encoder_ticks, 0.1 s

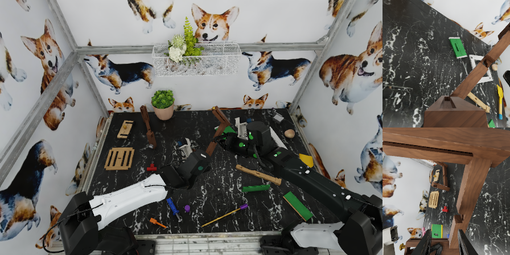R joints 30 74 57 -10 -15 52, 331 -58 257, 61 66 -44, 12 -62 -77, 34. L joints -56 79 58 -20 -28 -64, 281 24 208, 76 -29 -58, 8 -84 54, 26. Camera -130 61 891, 64 -1 -76, -3 -100 -1
2392,2884,2702,1931,1873,2638,34,1415,2948,2713,1822,1727,1324,26

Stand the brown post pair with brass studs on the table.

2392,2884,2702,1931,1873,2638,34,1388,2958,2691,1761,1674,1358,0
